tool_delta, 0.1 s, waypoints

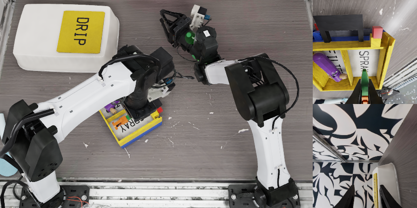R 13 734 551, -67 -2 74, 0 100 2, 40. L -71 733 233, -11 99 -9, 53 -2 -85, 11. Camera 851, -2 94 33, 100 2 0

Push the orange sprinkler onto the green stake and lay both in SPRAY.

R500504501499500500501 L498498503503498499489
